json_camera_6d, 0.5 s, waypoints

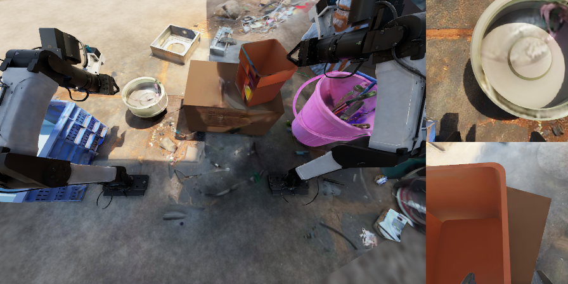R 275 -287 454, -30 -40 87, 94 -26 21, 45. L -416 -216 556, -6 -15 99, 100 5 7, 50. Camera 710, 5 -39 -92
{"right": {"position": [0.275, -0.287, 0.454], "rotation": [-0.143, -0.881, -0.451, 0.944, -0.259, 0.206], "gripper": 0.045}, "left": {"position": [-0.416, -0.216, 0.556], "rotation": [0.063, -0.987, -0.147, 0.996, 0.054, 0.068], "gripper": 0.050}}

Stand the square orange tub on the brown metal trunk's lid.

{"right": {"position": [0.300, -0.239, 0.405], "rotation": [-0.104, -0.818, -0.566, 0.942, -0.264, 0.208], "gripper": 0.046}, "left": {"position": [-0.416, -0.216, 0.556], "rotation": [0.063, -0.987, -0.148, 0.996, 0.054, 0.068], "gripper": 0.050}}
